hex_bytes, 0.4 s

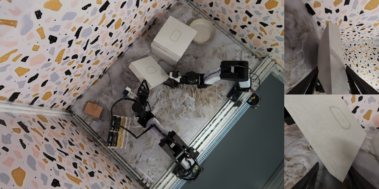R 159 1136 290, -95 30 13, 14 2 99, 66. L 10 1032 232, 12 15 98, 12 -98 14, 67. Camera 1164, 0 99 16, 100 0 0

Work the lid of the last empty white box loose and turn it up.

8057F77FF8008008004CF81E8097EC7E680A80F4B5
